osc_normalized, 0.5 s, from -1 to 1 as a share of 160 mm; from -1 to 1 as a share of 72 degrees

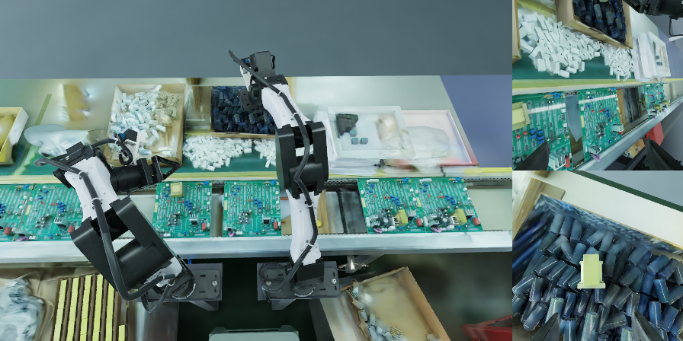R 551 -33 132, 57 22 -79, 39 -92 2, 57. L 262 192 185, 49 -67 -56, -13 -69 71, 78. Camera -118 -26 872, 48 -2 -88, -2 -100 1

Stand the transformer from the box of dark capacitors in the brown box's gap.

[0.003, 0.001, 0.004, -0.002, 0.002, 0.000, -0.24, 0.000, 0.000, 0.000, 0.000, 0.000, 0.000, -0.67]
